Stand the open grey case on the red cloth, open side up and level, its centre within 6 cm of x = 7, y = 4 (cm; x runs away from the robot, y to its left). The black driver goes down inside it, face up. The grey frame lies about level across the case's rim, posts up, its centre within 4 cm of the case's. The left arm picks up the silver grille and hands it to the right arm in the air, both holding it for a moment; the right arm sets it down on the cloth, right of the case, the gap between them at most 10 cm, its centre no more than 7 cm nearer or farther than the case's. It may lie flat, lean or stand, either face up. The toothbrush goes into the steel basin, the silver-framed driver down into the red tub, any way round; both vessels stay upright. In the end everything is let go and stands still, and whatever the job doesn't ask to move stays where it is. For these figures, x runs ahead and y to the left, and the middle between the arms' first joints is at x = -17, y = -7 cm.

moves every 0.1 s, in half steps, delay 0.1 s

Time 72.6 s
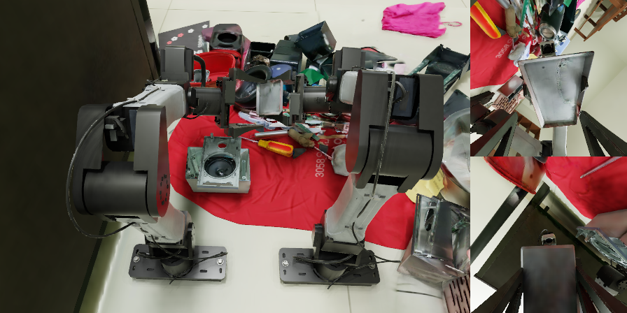C553 R511631387405520523496566425071 L512625378596522515508422562091

R526524479554480447490 L458494560570484579500
R519546477565474423490 L447502554564486590500
R520562467563472410490 L434500538561494599500
R525562460559472404490 L424498531559502603500
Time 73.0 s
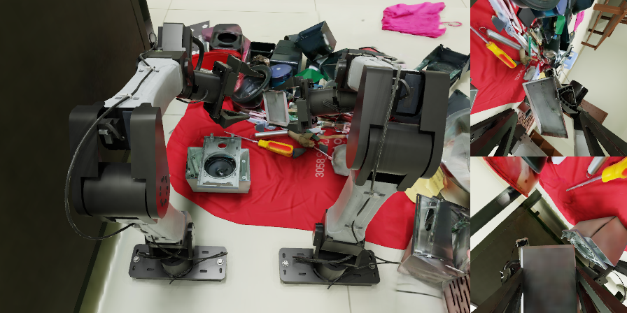C553 R515634382410539520518575436071 L507625383583549526534418546091

R535574455551474403490 L412492516552510605500
R542584458545478401490 L403486504547518608500
R550582467545480401490 L394476493540524605500
R556576473545482401490 L391468485536530604500
